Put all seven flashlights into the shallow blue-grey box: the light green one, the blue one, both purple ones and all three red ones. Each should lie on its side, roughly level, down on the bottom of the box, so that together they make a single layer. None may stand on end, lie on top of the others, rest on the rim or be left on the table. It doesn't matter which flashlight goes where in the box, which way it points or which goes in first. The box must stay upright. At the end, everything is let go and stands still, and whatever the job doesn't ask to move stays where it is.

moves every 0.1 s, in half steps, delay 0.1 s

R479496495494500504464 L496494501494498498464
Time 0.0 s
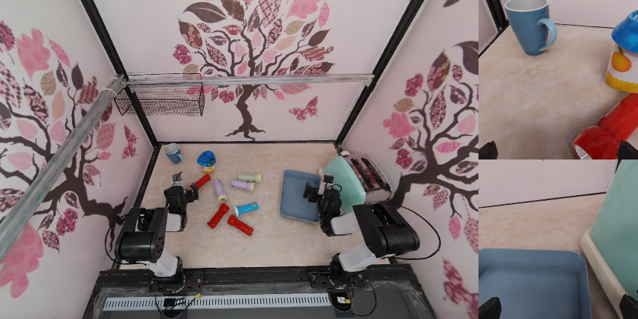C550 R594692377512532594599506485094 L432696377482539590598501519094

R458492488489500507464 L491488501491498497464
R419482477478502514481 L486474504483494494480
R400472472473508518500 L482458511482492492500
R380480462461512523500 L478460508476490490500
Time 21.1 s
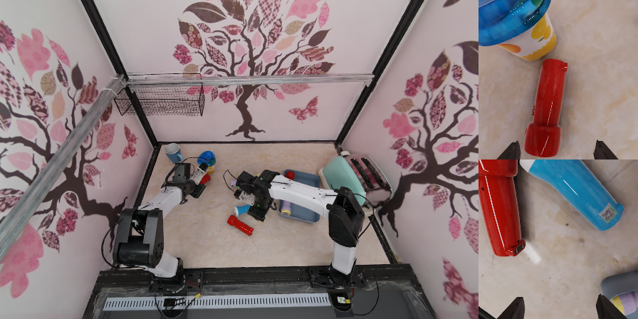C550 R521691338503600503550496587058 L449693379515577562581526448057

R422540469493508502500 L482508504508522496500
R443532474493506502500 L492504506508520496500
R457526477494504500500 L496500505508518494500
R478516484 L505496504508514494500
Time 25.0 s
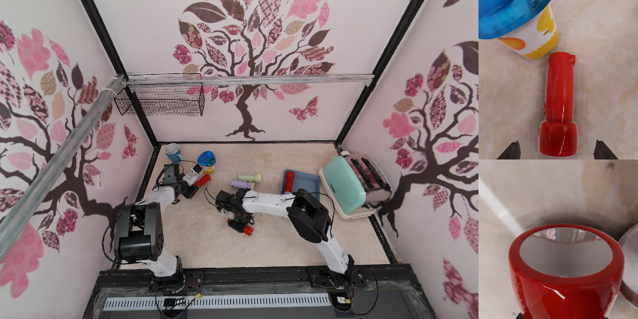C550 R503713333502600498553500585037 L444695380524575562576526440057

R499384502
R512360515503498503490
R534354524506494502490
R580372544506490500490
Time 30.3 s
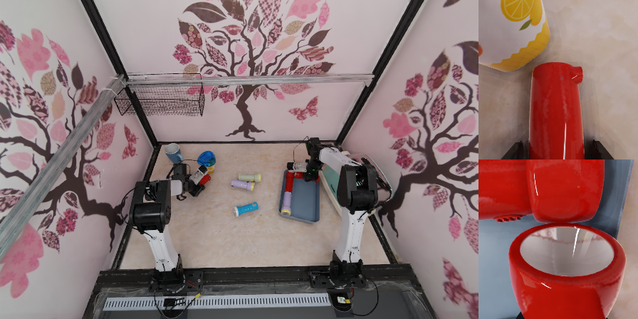C550 R589705394505599514527485595037 L449712390530577556576516437052

R501564492492500499490 L509506518
R501558492491500501490 L509506518
R499552489489500501490 L506506513501500498463
R499548489489500501490 L504506506501500498463
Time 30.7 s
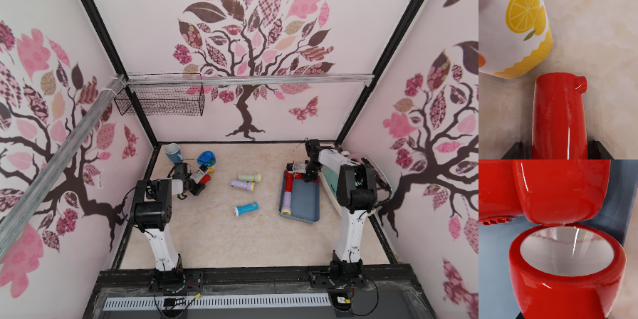C550 R589708395505599515527484595037 L449712392531576557576517437047

R499548489489500501514 L500504500500500500474
R499546489491500501506 L501504498500500500474
R499538489492500499500 L498484489498500499474
R501524492 L496464482
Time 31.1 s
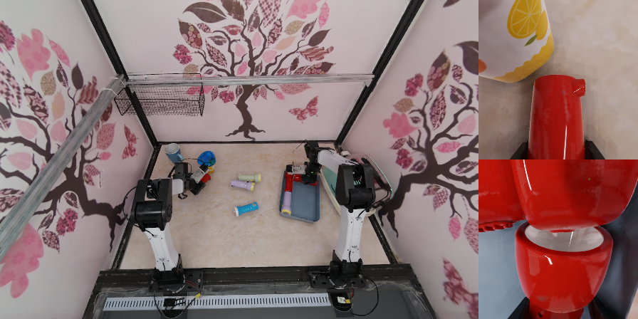C550 R589711394505599513527486595044 L450712393531576557576517437041

R499492489 L491424463
R499464489 L486386449
R497424484 L503364442501510503490
R496384482 L521368437499520504490
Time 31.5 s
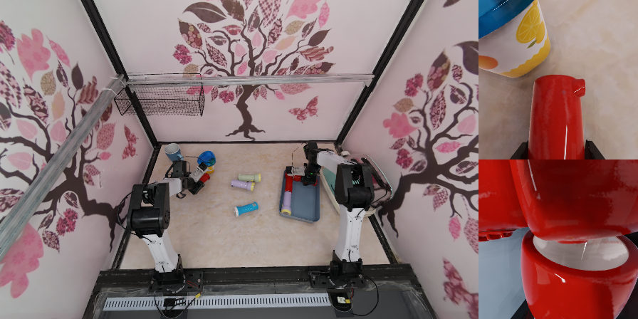C550 R589713394505599511527488596042 L449704389531577556576516437041

R496354486508494507500 L570402435492532506490
R496340488516488514500 L610428436489540507490
R498346487519482519500 L649454434487546506490
R500358487518480521500 L658466439489546507490
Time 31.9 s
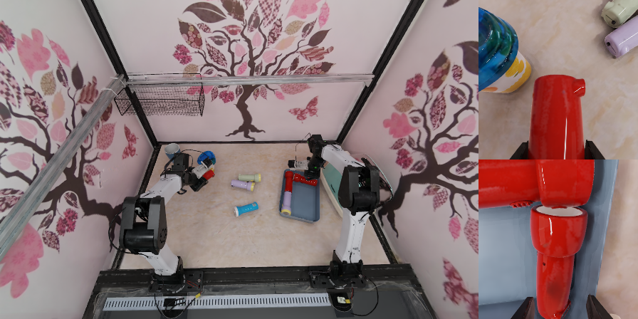C550 R590697393502599514525486596042 L461690382536579550566516427041

R499370491518478521516 L652472450494542506490
R494376492518476521516 L650476462496540505490
R494378494519476519509 L651486466495538503490
R494378494521478520500 L651494466495536503490
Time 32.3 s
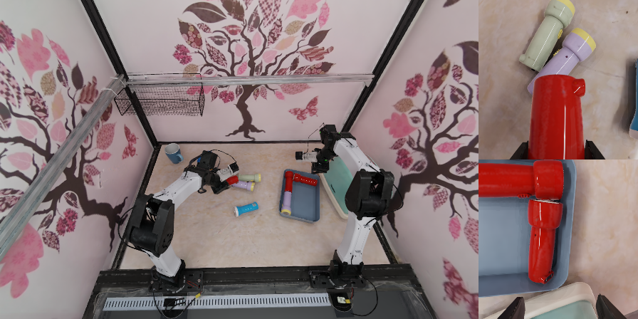C550 R592682394493597522520480596058 L489687375546581536543515411041

R494382494520480517500 L651492466496536501490
R492386491520480517500 L650486468497538497490
R492392491520480515500 L651484471499538496490
R493402489518482515500 L652484469498538493490
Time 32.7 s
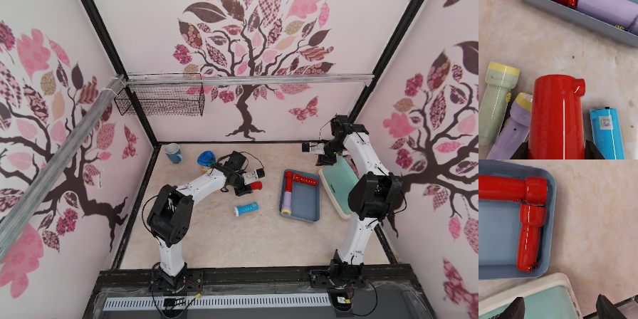C550 R593669396484594529514473595058 L516688370552582524522514403041

R494410487514484513500 L656486464499542491490
R491414489514484513500 L659484461498544489490
R491426489513484513500 L648484461498542487490
R491444489508486513500 L637484462500540487490
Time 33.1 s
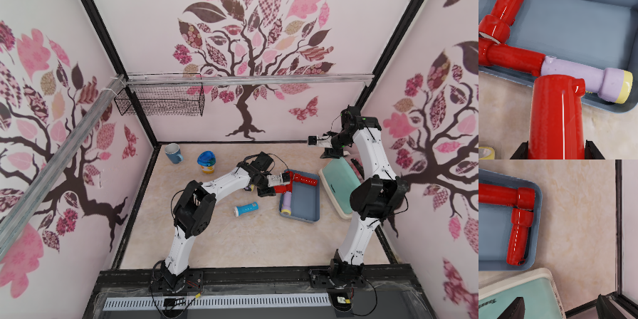C550 R594656397478590537510465593058 L543688367558580513503514401041

R491460490504488512500 L617484466499536489490
R492466493502488511500 L604484468499534489490
R490470492503490509500 L584484471499530491490
R491470490503490509500 L567486472498526493490
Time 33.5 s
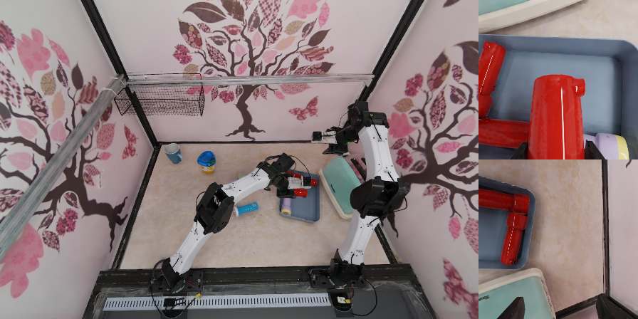C550 R594650398473588539507461592058 L565688364564576504487516402041

R491474489502492507500 L549486474497522495490
R491476490502494507500 L536488476497518495490
R491484490502494507500 L516488478497514497490
R491490490500496506500 L504488482496510499490
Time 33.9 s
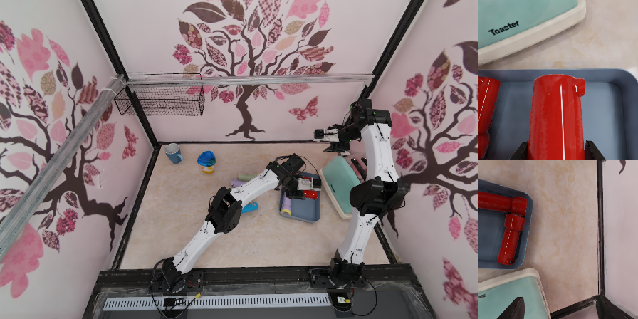C550 R595647398471587540506460591058 L574688362567575499480517404041

R492490491501496504500 L498486487496508499490
R492490493 L499484491499508497490
R492490493 L499484491499508497490
R492490493 L499486491499508497490
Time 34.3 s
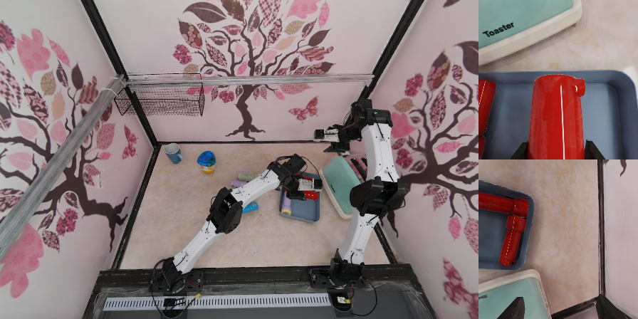C550 R594647397470587540505460592058 L574688361566575498478516404041

R495492496 L500486494499506496490
R497494497 L499492496
R498494499 L497496497
R500496500 L497498497
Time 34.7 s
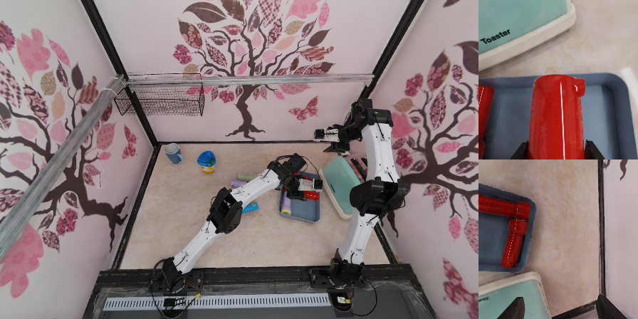C550 R593646397468586539505460592058 L575687360567574495476516404041

L498496499
L501486503
L503478505
L503478503
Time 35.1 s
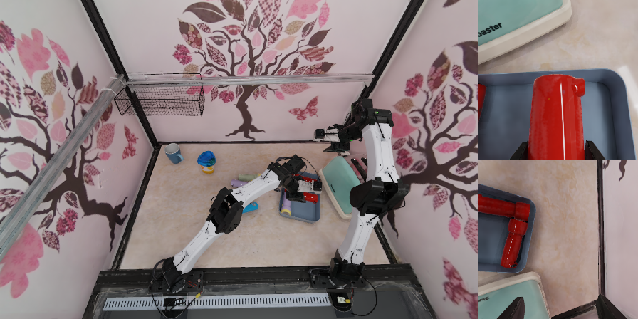C550 R593646397468586539505460592058 L574689359566575494475514404041

L503480503
L502482501
L499484502
L500486500
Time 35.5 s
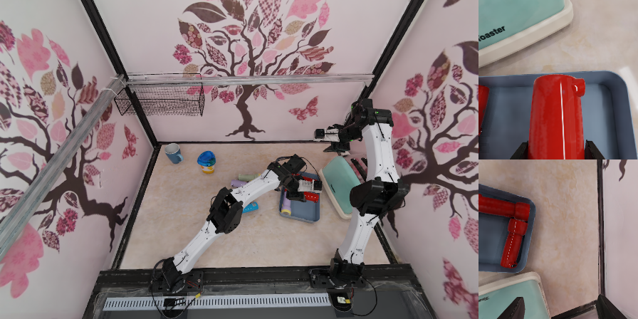C550 R593646397468586539505460592058 L575688360567574494475515404041

L500492500
hold
L497508501
L498508499
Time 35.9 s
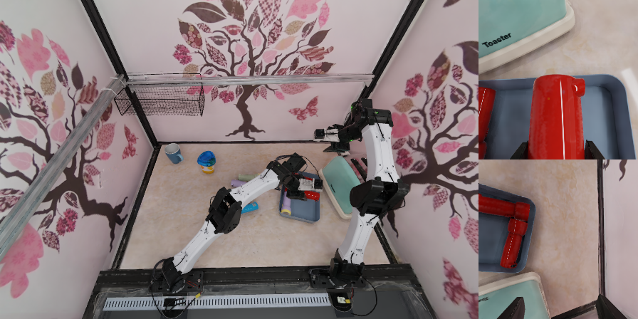C550 R593646397468586539505460592058 L575686360568573495475517404041

L513516500497496501490
L527524503500494500490
L533534507501494498490
L537550508501494498490
L529574508497494503490
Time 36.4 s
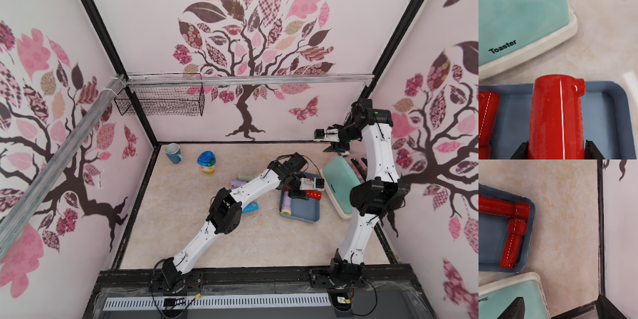C550 R593646397468586539505460592058 L577684360570572497477518404041

L520590509495494509490
L511600510494494511490
L509602511494494511490
L508600509496496511490
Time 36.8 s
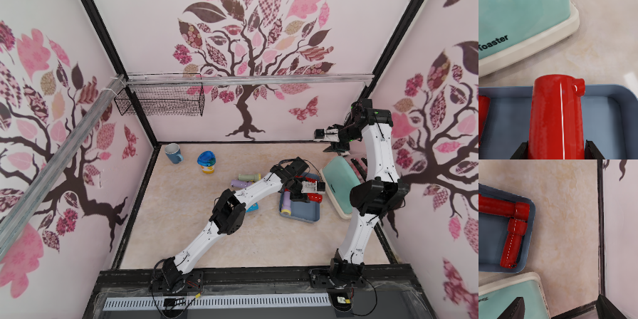C550 R593646397468586539505460592058 L579691360569572496477516404041

L504606506496496513490
L503606503493496515490
L501600503492496516490
L501586503494496513490
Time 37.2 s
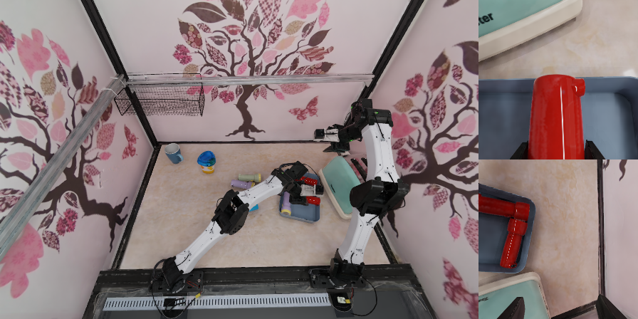C550 R593646397468586539505460592058 L580700361567574495478514404041

L500572500496496511490
L496558499497498509490
L496554499497498509490
L496554499495498509490
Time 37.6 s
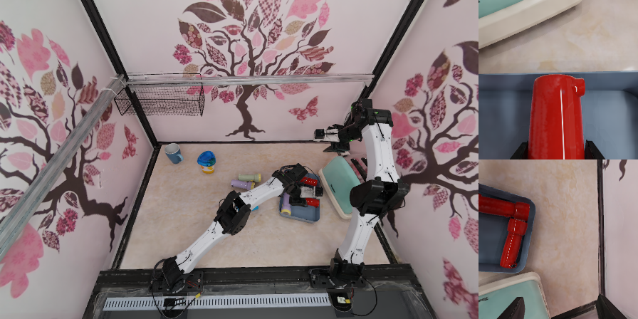C550 R593646397468586539505460592058 L580704361566575495478513403041

L497554497495498509490
L499554497495498509514
L499552497497498509506
L497546497497498509500
L495532496497498508500
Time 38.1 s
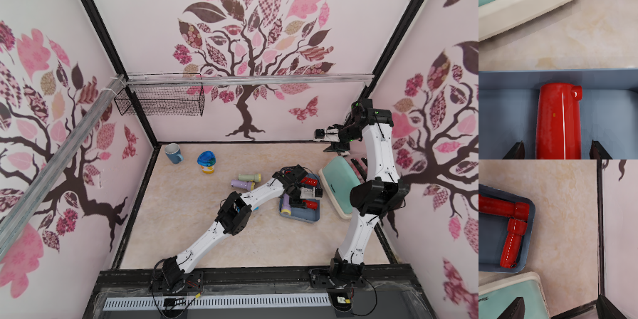C550 R593646397468586540505460591058 L581708361565576495478512403049

L493494496499498504500
L495462496501498498500
L494422492504498495500
L492382487505500491500
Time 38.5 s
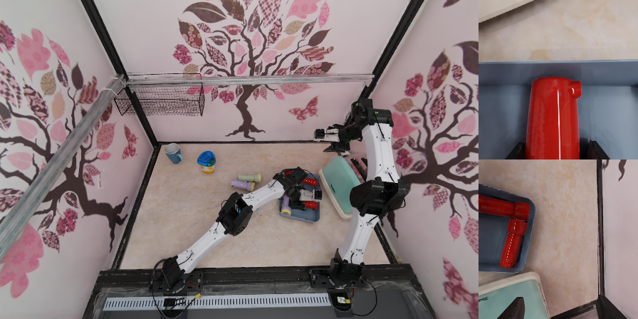C550 R593646397468586540505460591058 L580711361563578494478511403047

R483514501497500501500 L478348478506500494500
R464526500496500501500 L466330470508500496500
R432548502492500499500 L427350452505500504500
R403560507492500499500 L397380436502500511500
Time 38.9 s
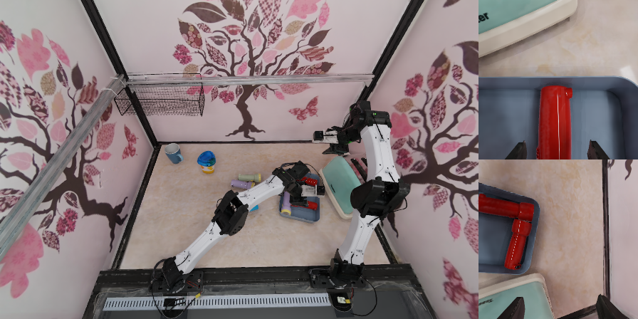C550 R592649395468587537505463593058 L578694358564576496478514403047

R375574513491502501500 L366414423501500517540
R370582517491506501500 L357426422503500516540
R372582522492508499500 L351436422506502515529
R378580524494510500500 L350440424506502513508
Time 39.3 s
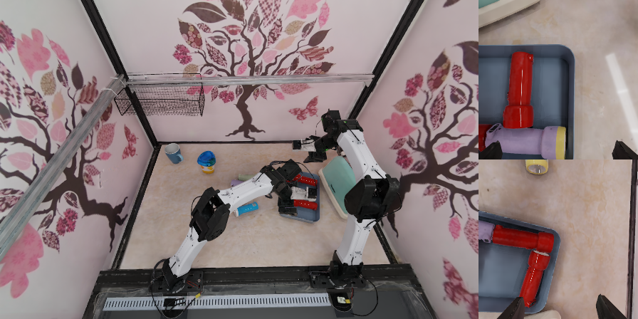C550 R572663394467591527501472596058 L558682345557582495478509403088

R384580526494510500500 L349444424506502513500
R390594524487510500500 L345450422506502513500
R397602524485510501500 L340456423506502515500
R403606520483510501500 L338460422505502516500
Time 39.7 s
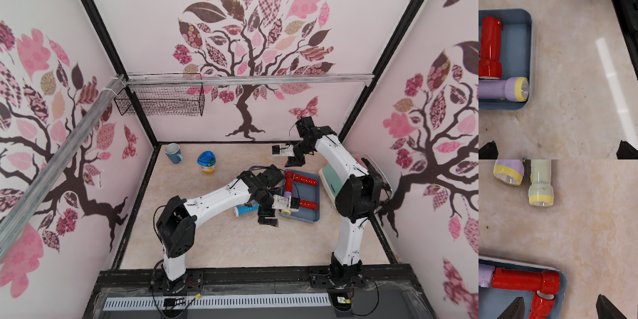C550 R553672395467591525501474596058 L536674332551586496477509403093

R408596515484510499500 L340464423504502518500
R411586512485508499500 L339470420502502520500
R420576513488508498500 L347478423499502521500
R425566515490506499500 L354484425499502521500
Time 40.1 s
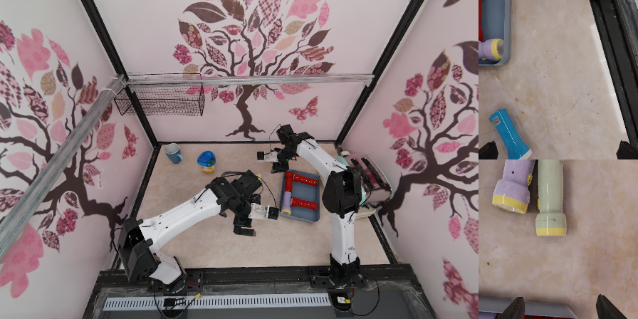C550 R539684395468593518503482598058 L513667321546589498477510403093

R434558514492506499500 L371490433497502520500
R439558511492506499500 L380494436497502520500
R449556508492504499500 L396498446496502518500
R453552507492504499500 L407502450496502518500
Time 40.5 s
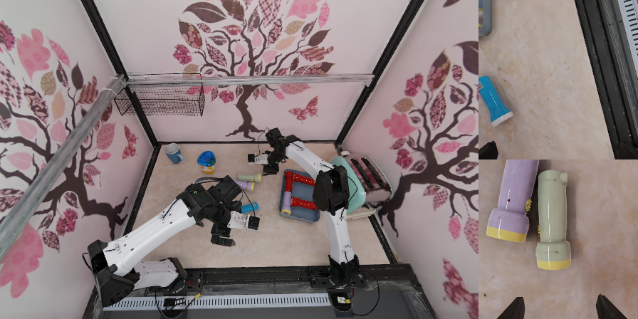C550 R530690396469594516504484599058 L497662312541591500477510403093

R462546506494504500500 L424504457495504515500
R467540504494502500500 L436506464496504513500
R476534502 L454508474497502509500
R480532504 L467510480497502508500
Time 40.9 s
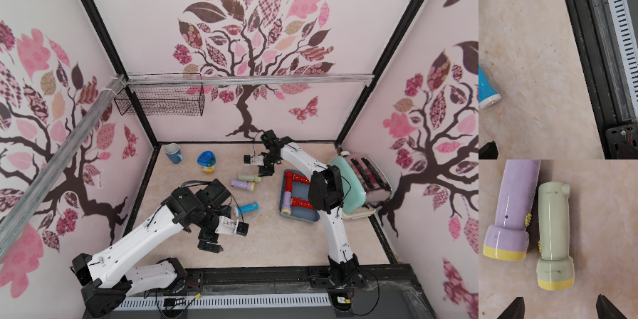C550 R526693396468594515505486599058 L488661308537593499476508403093

R484530503 L475510485498502506500
R485530501 L479510487498502506500
R485530501 L481510487
R485532499494502498500 L481510487
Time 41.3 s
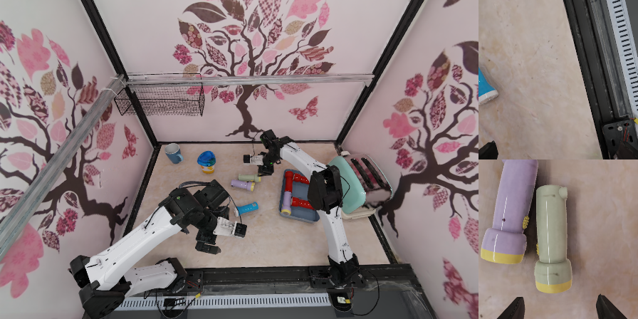C550 R526693397468594515505486599058 L487661307536593499476508403093

R488528498 L484506490
R491518497 L489502494
R496504501 L494502498
R499496504
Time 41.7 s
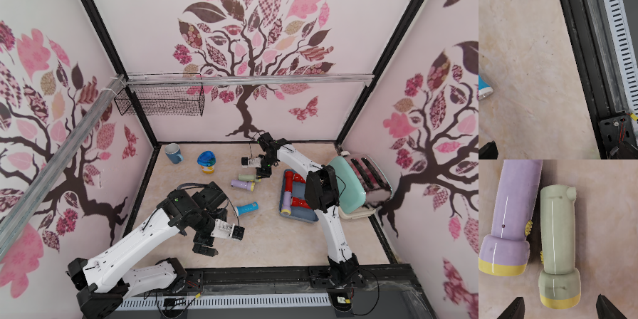C550 R524698396469594512505489599058 L485662305534594498475507403093

R501494504
R501494504
R501496503
hold
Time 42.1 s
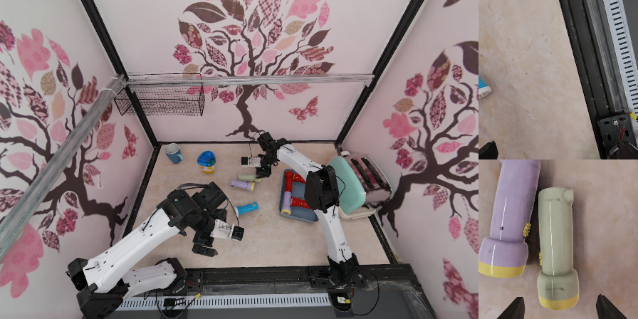C550 R524697397469594513506488599058 L484662305534594497475506403093

hold
hold
R490506499500498500488
R477512499500496500488
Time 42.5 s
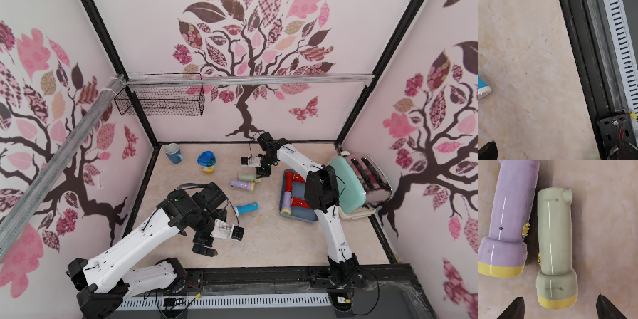C550 R524697397469594513506488599055 L484662305534594497475506403093

R470520501500494500493
R465530499498494499500
R471538499
R477538501
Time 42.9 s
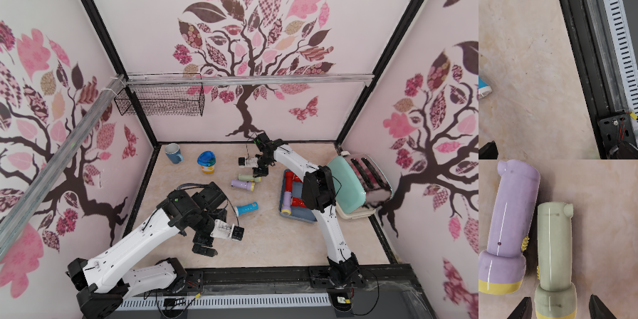C550 R520699397468594513503487599046 L484662305534594498475506403093

R480542504
R477544505
R475548506
R475548506
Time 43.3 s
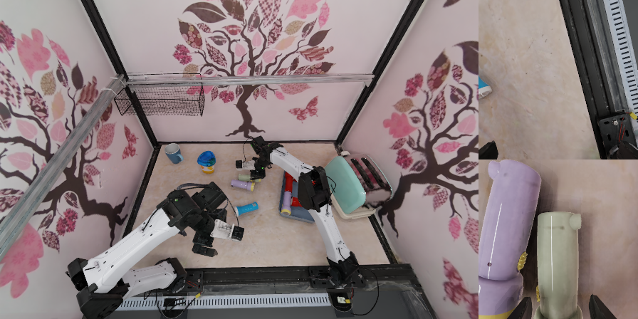C550 R517705397469594512503488599046 L484662305534594498475506403093

R477542505
R479536506
R484526505
R485522506
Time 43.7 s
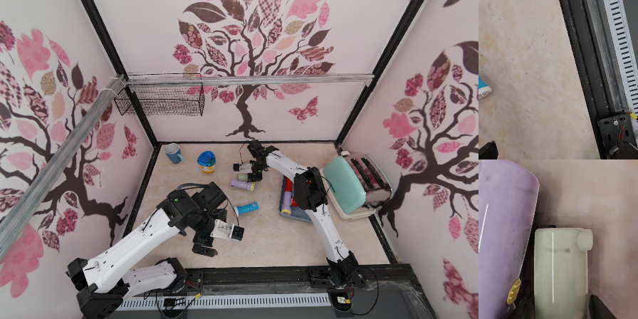C550 R514711398469594512503489599046 L484662305534594498475506403093

R491516503
R493512502
R494510498
R494508498
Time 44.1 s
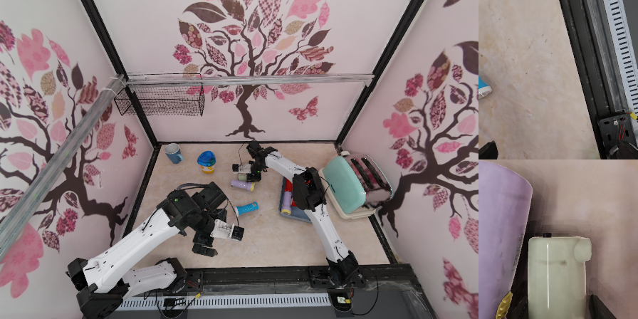C550 R513712399469594512503488599046 L484662305534594498475506403093

R495508496500498500469
R497508497500498500469
R497510497498498499479
R499508496498498499479
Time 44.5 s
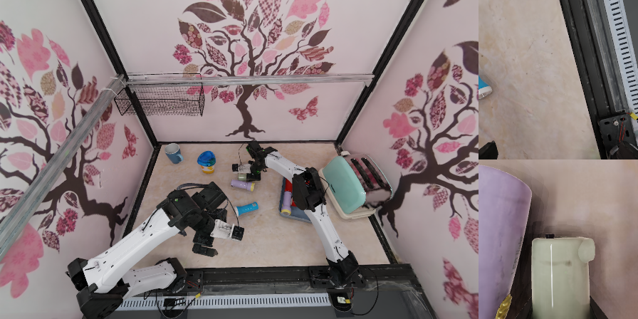C550 R513712399468594513503487599037 L484662305534594498475507403093

R499488496498500499479
R499468496
R499430496500500500490
R501392498504500501490
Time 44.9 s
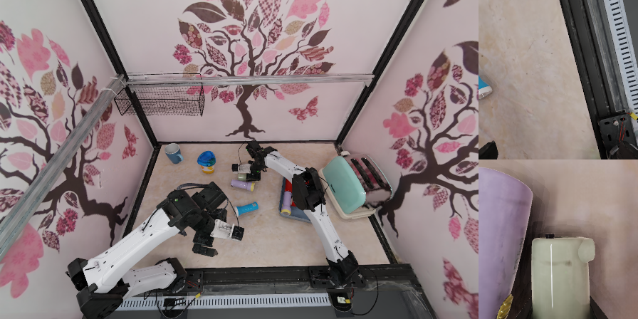C550 R512711399469594512503488599037 L484662305534594498475507403093

R521374488501504503490
R544374477496506501490
R591392455490510499490
R622388446493514502490
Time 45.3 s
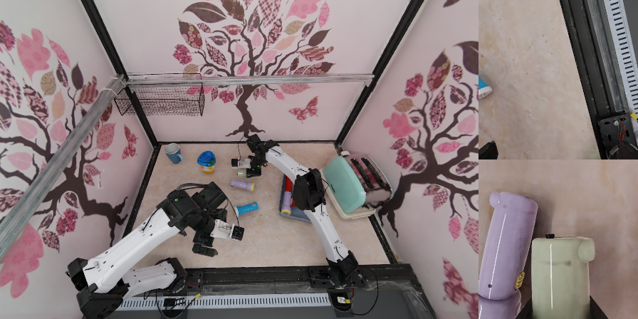C550 R513701397470595511503489599037 L484662305534594498475507403093

R656398443496518507490
R663410449502518511490
R655434453504514512490
R646454450504510512490
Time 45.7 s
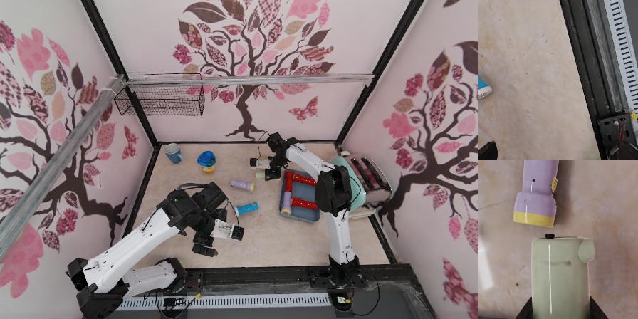C550 R538692387473596506514498599037 L484662305534594498475507403093

R638462447502508511490
R634464446503508509490
R620462450505506510490
R609462452506504508490
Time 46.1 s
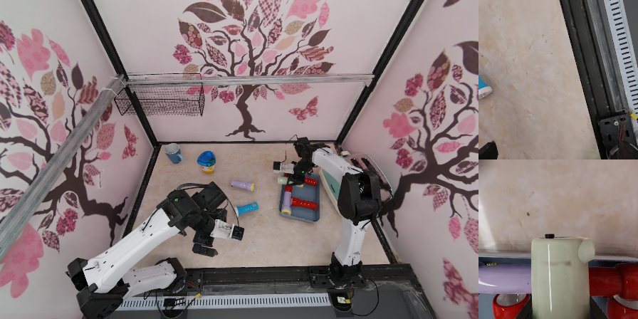C550 R563692378473596505524502597037 L484662305534594498475507403093

R589464456506500508490
R575468460504500508490
R553470461504498508490
R540472463502498507490
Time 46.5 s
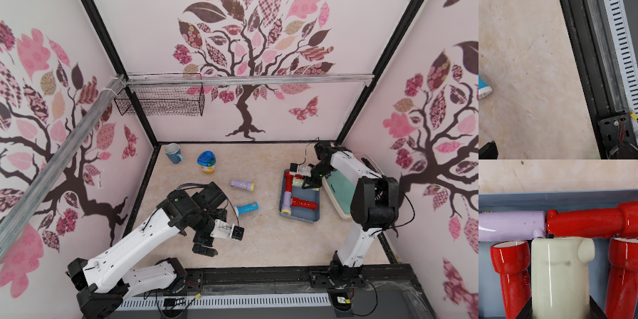C550 R579691374472596507529501596037 L484662305534594498475507403093

R519470468502496507490
R506470475504496508490
R499470478504496508490
R498470480504496508490
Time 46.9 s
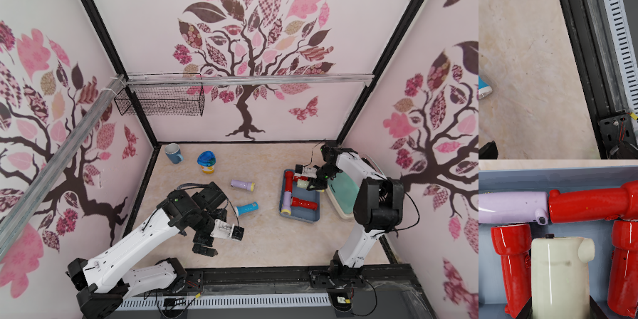C550 R583691372472596506528502596037 L484662305534594498475507403093

R498470482504498508490
R499470483504498508490
R499474483503500505490
R499484489
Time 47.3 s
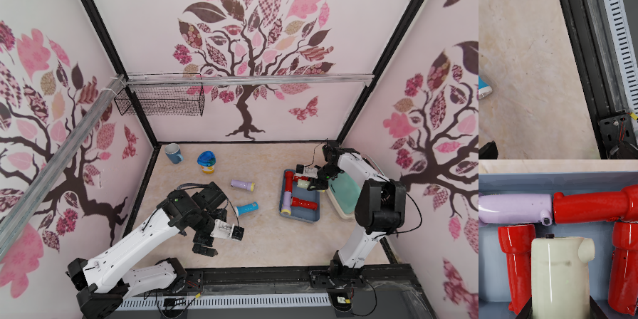C550 R582689371470595508527501596037 L484662305534594498475507403093

R498496493
R499504496
R500506500
R502504501
